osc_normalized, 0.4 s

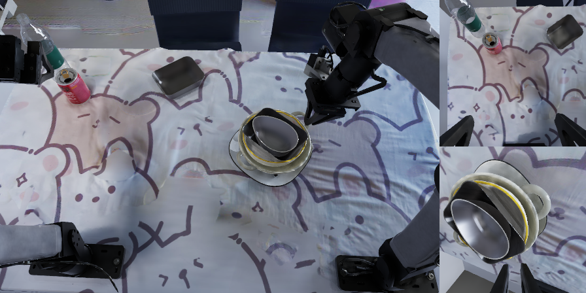R 295 -171 161, -10 29 -95, 15 -94 -30, 15. L 278 375 319, 46 0 -89, 0 -100 0, 92. Camera -77 -1 737, 46 4 -89, 5 -100 -2

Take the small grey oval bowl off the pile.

[-0.005, 0.006, -0.022, -0.002, 0.001, -0.006, 0.69, 0.000, 0.000, 0.000, 0.000, 0.000, 0.000, -1.00]
